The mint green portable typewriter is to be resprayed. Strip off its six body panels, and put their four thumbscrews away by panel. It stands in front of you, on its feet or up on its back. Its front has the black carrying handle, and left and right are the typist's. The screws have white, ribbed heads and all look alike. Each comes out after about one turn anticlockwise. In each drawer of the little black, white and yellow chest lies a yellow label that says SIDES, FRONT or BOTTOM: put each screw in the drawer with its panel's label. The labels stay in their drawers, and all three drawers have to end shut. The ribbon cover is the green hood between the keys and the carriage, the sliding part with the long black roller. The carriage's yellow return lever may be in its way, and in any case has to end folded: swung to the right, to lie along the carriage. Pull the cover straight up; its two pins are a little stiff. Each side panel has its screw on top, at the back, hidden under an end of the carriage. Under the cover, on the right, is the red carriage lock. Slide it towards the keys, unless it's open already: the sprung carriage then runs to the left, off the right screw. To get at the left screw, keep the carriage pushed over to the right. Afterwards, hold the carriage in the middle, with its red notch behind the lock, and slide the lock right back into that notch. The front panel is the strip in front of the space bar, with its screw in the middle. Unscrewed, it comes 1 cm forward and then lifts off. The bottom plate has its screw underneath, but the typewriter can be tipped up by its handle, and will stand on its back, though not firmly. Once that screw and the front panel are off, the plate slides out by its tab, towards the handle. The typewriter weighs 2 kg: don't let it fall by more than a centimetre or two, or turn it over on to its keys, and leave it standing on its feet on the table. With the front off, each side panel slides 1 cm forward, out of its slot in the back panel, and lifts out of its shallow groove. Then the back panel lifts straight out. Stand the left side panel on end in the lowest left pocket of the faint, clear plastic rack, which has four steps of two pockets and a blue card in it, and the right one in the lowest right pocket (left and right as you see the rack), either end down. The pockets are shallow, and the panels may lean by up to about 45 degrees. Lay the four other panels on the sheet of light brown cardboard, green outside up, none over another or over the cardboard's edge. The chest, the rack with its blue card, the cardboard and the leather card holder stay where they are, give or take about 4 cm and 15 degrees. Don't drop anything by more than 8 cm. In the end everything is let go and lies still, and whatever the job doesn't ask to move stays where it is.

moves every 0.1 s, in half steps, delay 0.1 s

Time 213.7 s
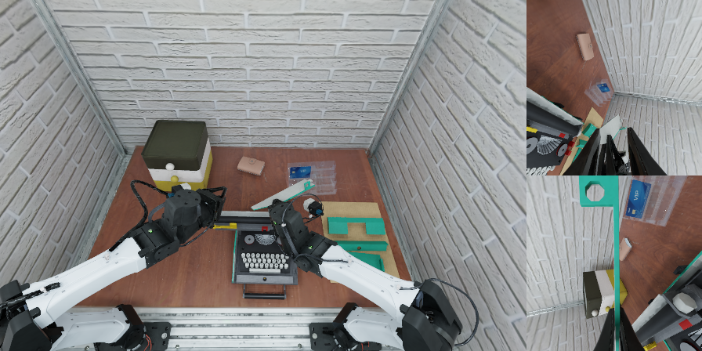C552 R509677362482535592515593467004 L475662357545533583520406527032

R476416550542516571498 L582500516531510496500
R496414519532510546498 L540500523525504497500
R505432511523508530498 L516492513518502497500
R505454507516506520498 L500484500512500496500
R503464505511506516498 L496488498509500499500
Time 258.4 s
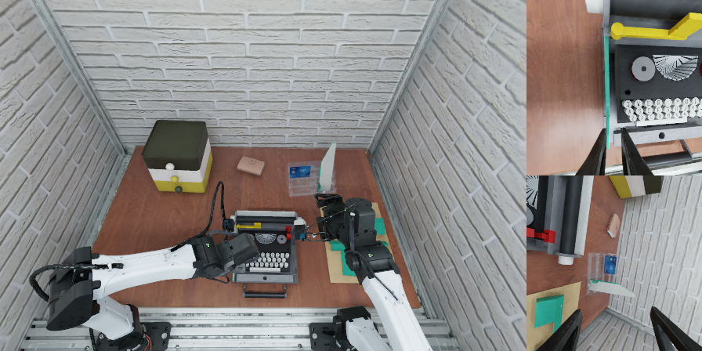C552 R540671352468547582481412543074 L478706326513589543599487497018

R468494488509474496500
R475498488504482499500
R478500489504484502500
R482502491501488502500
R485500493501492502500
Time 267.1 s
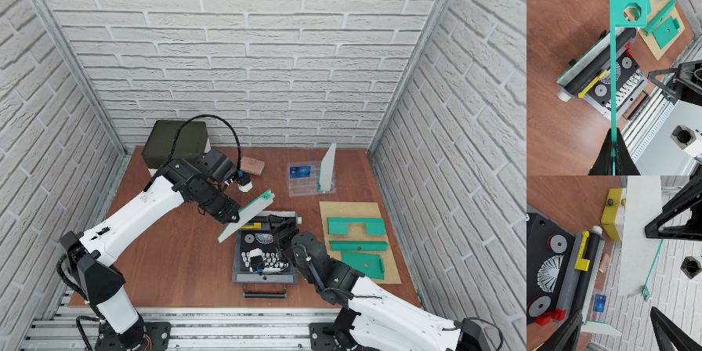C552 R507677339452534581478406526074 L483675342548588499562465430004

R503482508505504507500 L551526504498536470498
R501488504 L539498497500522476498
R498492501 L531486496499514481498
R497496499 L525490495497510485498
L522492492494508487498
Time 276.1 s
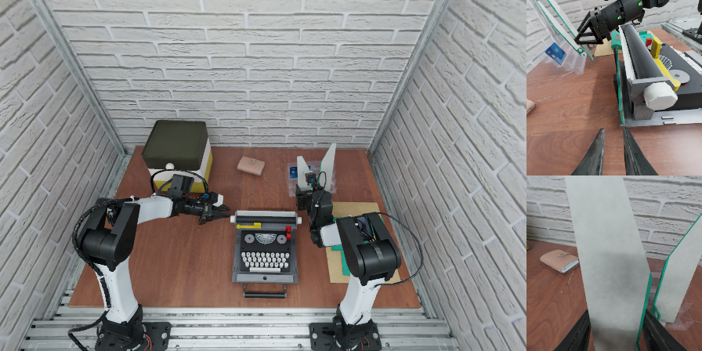C552 R540703397487524596599493515052 L471709369593536504498515401023

R506472505512506514490 L500500493
R505482504507504507490 L501502494
R507486503506504505490 L501502494
R506492501
R506496501
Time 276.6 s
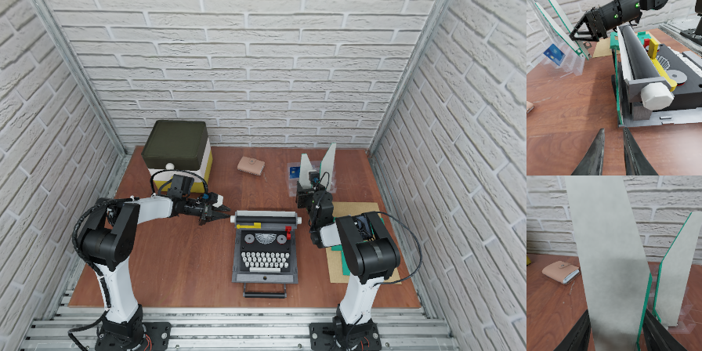C552 R541700397488519597599500512052 L471709368593536503497514401023

hold
hold
R499504498
R499504498
R499504498
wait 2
R496512515 L519510499492498503500
R496522532496500498490 L537520497482498505500
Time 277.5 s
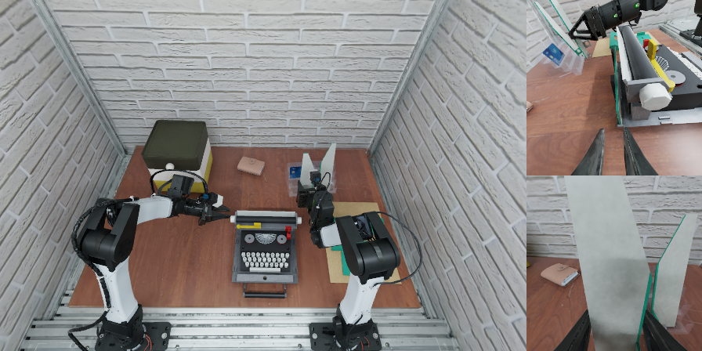C552 R541699397489518598599500511052 L471709368593536503497514401023

R493528546 L545524498480498506500
R493522556 L544526501481498508500
R494512551 L535528512486496507500
R496506547 L528528519487494506500
R497502541499500498490 L524528520490496507500
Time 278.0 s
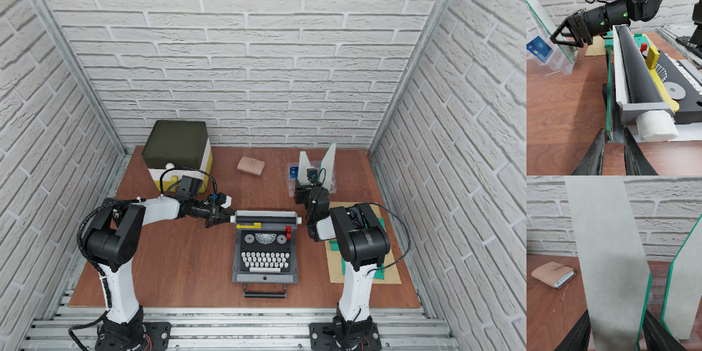C552 R540704405489519597599500511052 L478711365592538498497503400023

R496504539 L523524518492496506500
R496516529493498497490 L517520517495498503500
R498528518489498498490 L512520514
R498534511489498498490 L509520513
R498528508489498498490 L509518513
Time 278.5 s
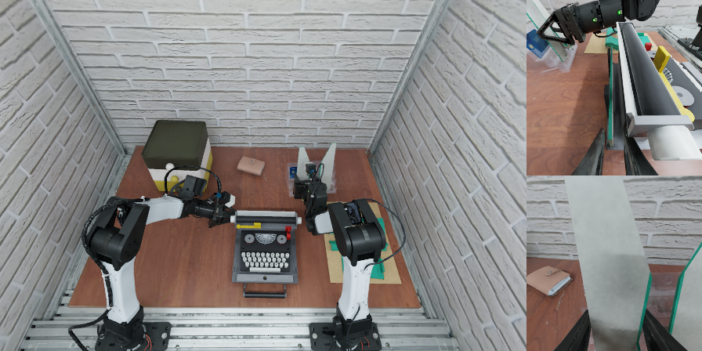C552 R540705410490520597599500511052 L480712366592539498497500400023

R496524512487498499490 L507518514
R497526514482498498490 L507518514
R497532514476498497490 L508516512
R498532511479498498490 L506508508
R497524507484498499490 L503500505
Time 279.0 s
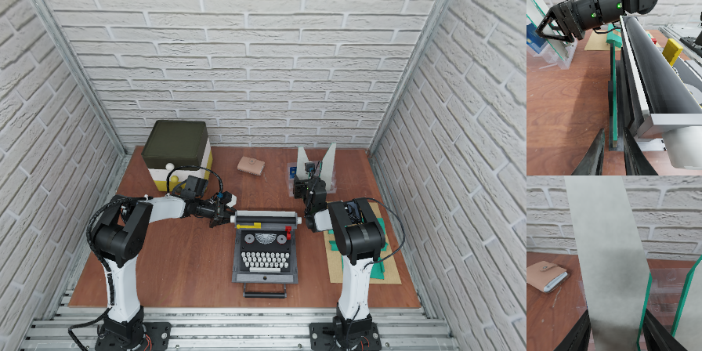C552 R540707411490526596599500510052 L480714367591540497498498400023

R496516505490498500490 L501496504
R498512504492498498490
R496508505493498500490
R497506507
R498506504
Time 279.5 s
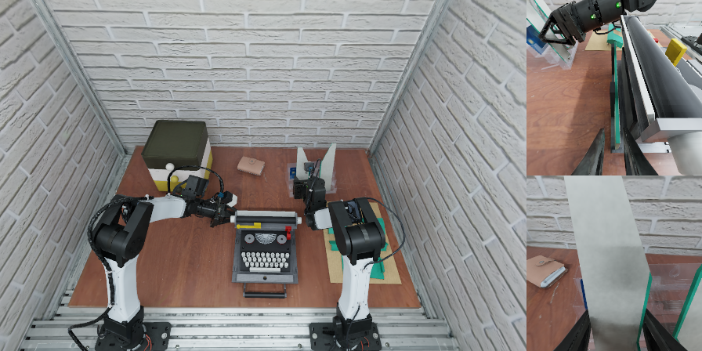C552 R540709412490530595599499510052 L481714368591540498498499400023

R497504502
R498504501
R497504499
R499504498
hold
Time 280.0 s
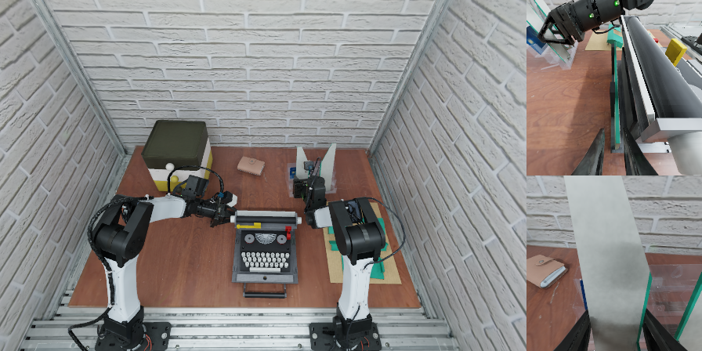C552 R540709412490532594599500511052 L481714368591540498498499400023

hold
R499504498
hold
R499504498
hold
R499504498500500500517 L501500497
R499504498500500500517 L503502493
R501498480500500500513 L503502493500500500478
R505488462 L503502493500500500478
R508474445 L500492493501500502492
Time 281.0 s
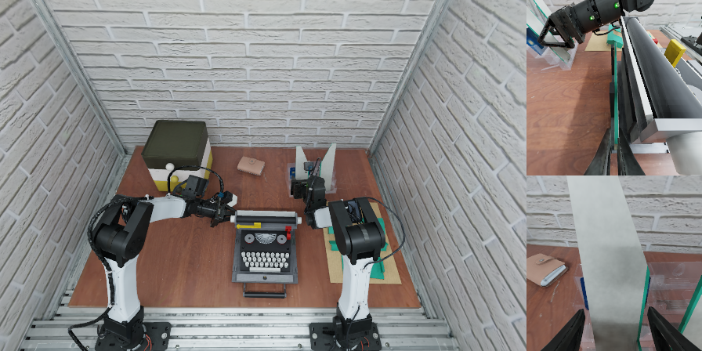C552 R540712411489534594599500511068 L481714367592540497498499400006

R509444443507502500500 L497484495
R505400462512502499500 L495474493504498502500
R506384477510502500500 L493464493
R503408486507500500500 L494464492
R500446490 L490456492507498500498
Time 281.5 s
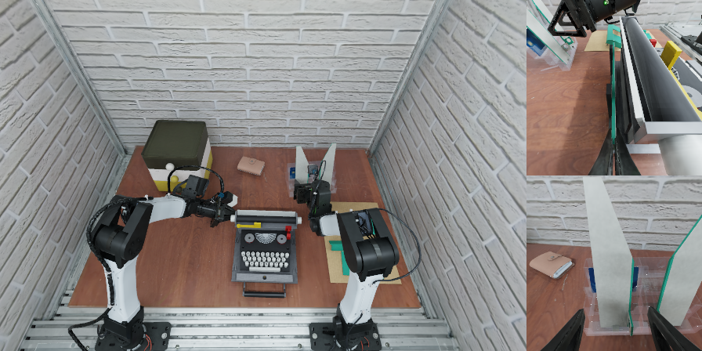C552 R541703402489533594599500511068 L481713367591541498498500400004

R501478497 L488450489506500498498
R502486499 L485444489508500497498
R501480502 L484436487509502496498
R499476503 L484430487511502495498
R499474503506502498500 L485436489509502496498
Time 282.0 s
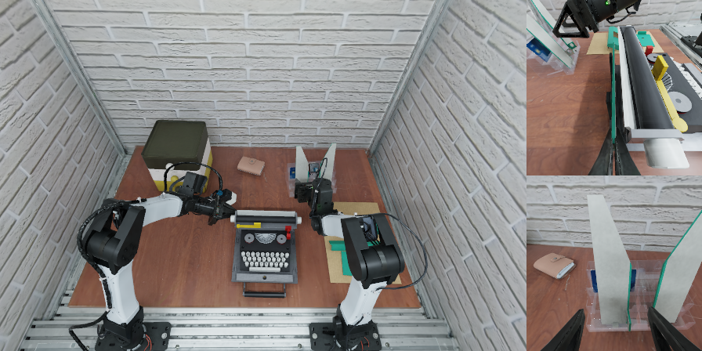C552 R542701401490535593599500511068 L480707367591542500498503400004

R499474503506502498500 L489450491507502495498
R499474503507500500500 L492456491508502497498
R499478503 L492456496509502496498
R498484501 L493452497509502496498
R498492501 L496448498511502495498
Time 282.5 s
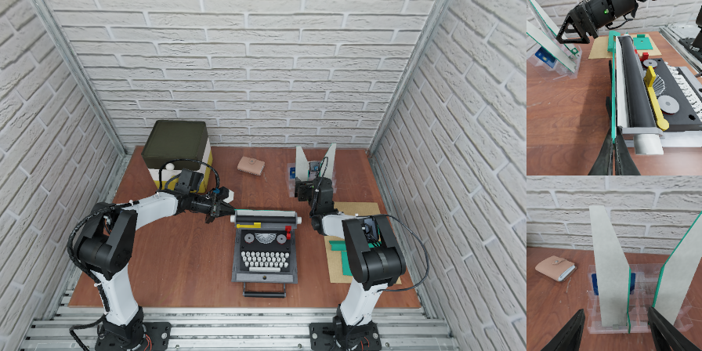C552 R542699401489533594599500511068 L478703366591542501499506400004

R498494501 L496448498511502495498
R498496501 L494450499511502495498
R498496501 L494450499511502495498
R498496501 L496456501511502495498
L497460499509502496498
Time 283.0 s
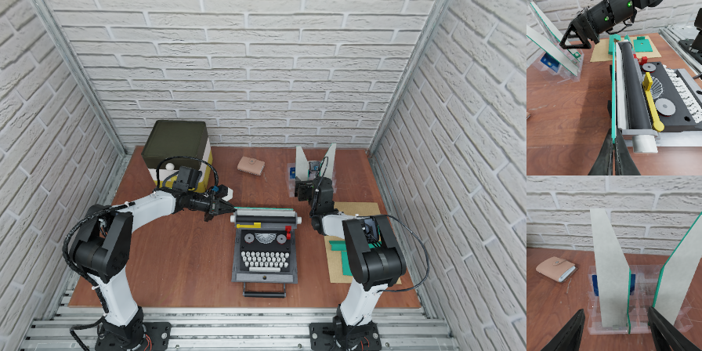C552 R541698402489533594599500511068 L478699366591542502499508400004

L497464499509502496498
L497466499508502497498
L497468499507502495498
L497468499507502495498
L497472499507502495498
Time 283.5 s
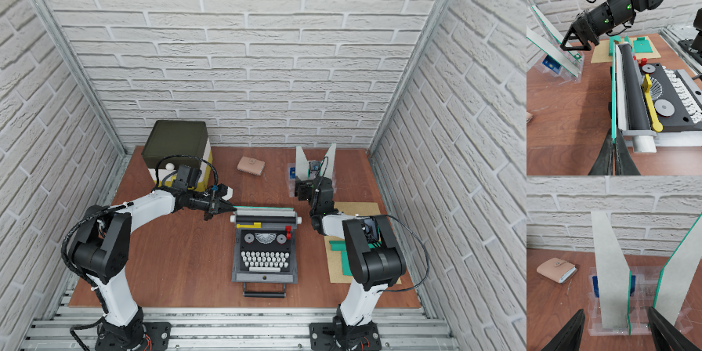C552 R541698402489532594599500511068 L478697366591542502498509400004

L499480498505502497498
L501490497
L499498496
L501502497
hold
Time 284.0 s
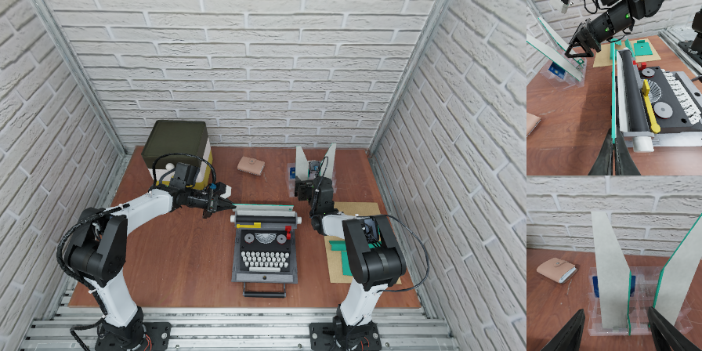C552 R541698402489532594599500511068 L478694366591541503498512401004

hold
hold
hold
R498460494489484481506 L502484499516500501498
R495418489481468462506 L501466497534498503498
R492380481475452447500 L502450496549498505498
